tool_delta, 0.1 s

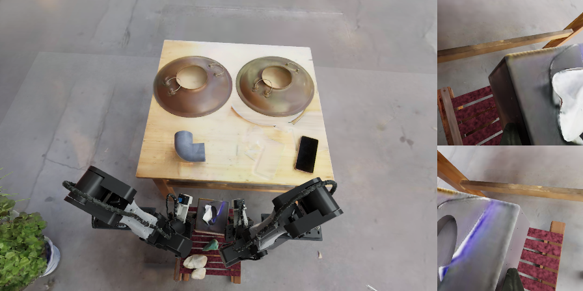R 51 984 213, -34 70 63, 94 26 21, 0. L -84 985 224, 52 66 54, 85 -33 -42, 0. Camera 1437, 1 88 47, 100 -1 0

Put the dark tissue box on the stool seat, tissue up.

R497466513516506515500 L495539511484505484500
